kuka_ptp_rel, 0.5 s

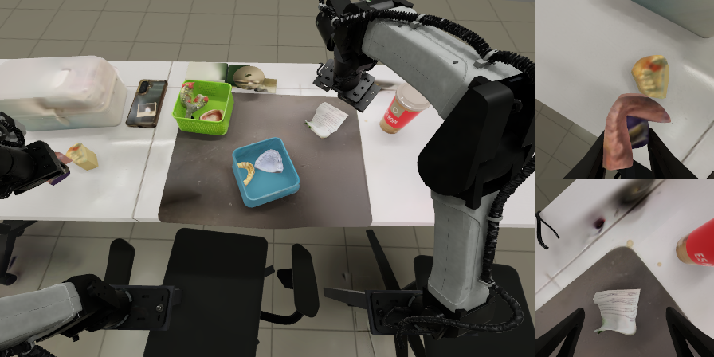R joints 21 135 125 -68 21 59, 491 -185 90, 29 -27 -92, -64 -77 2, 94. L joints 33 83 52 -39 -1 0, 264 484 84, 29 21 -93, 55 -84 -2, 42. Camera 59 8 546, 40 0 -92, 2 -100 1

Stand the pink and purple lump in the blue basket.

R: GRIP(94.0)
L: PTP_REL {A1 -25.83, A2 -6.16, A3 1.27, A4 -6.39, A5 2.60, A6 6.03}
L: GRIP(36.9)
